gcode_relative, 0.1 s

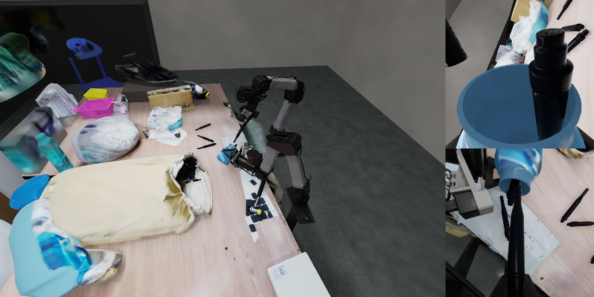R 245 -160 248, 28 6 -96, 80 -57 20, 15. L 352 -65 110, 73 -68 -4, -31 -28 -91, 83. Camera 461 783 954, -7 -73 -68, -100 9 0

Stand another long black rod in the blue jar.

T1 G91 G1 X-1.2 Y-1.0 Z-6.5 A0.1 B-0.2 C0.0 S0.0
T2 G91 G1 X0.0 Y0.0 Z0.0 A0.0 B0.0 C0.0 S41.9
